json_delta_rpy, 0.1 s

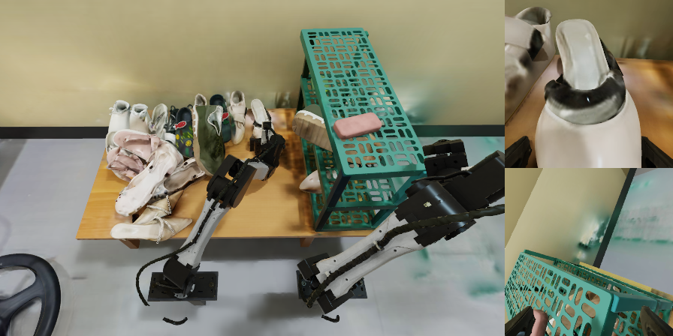R 162 -391 461, 74 -50 -45, -65 -36 -67, 93. L 591 -41 16, 95 10 -31, 10 -99 -1, 92. Camera -149 26 953, 53 -1 -85, -1 -100 1

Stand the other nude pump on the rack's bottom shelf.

{"left": {"grip": 1.00}}
